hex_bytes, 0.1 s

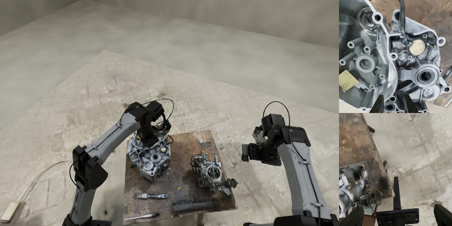R 367 670 297, 3 99 12, 99 -1 -15, 91. L -82 722 401, 8 100 4, 47 0 -88, 27. Camera 893, 1 78 63, 100 -2 0

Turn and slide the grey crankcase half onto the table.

7FB7FE806800800800034800800800800800800B64
